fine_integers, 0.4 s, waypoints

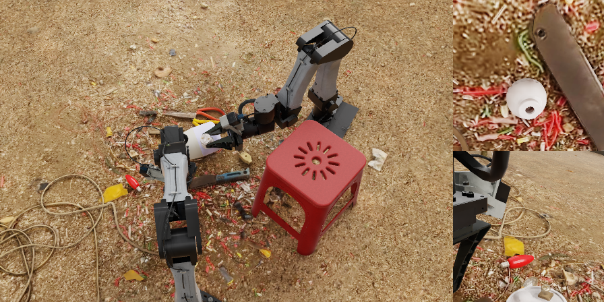R 218 -45 161, 68 73 -6, 72 -66 21, 33. L 220 92 89, 3 -15 -99, 25 -96 16, 55. Camera -252 659 1452, 27 -46 -85, -86 -50 0
21810,-4489,16083,-17609,-10004,-18262,3251,22029,9238,8858,29604,3828,176,5550

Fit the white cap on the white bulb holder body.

21740,-4347,14811,-17924,-10246,-18161,2186,22048,9223,8866,29596,3827,184,5620
